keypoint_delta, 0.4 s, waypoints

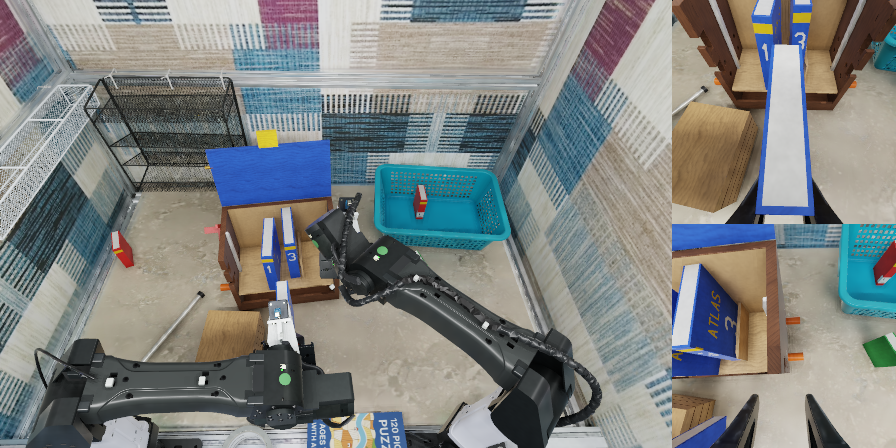R 13 635 436, -10 73 67, 100 8 6, 34. L -92 682 278, -11 60 79, 99 0 13, 24. Camera 876, 0 78 63, 100 0 0

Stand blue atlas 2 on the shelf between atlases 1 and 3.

R668609484430402528441405567 L491501545482501496529501504
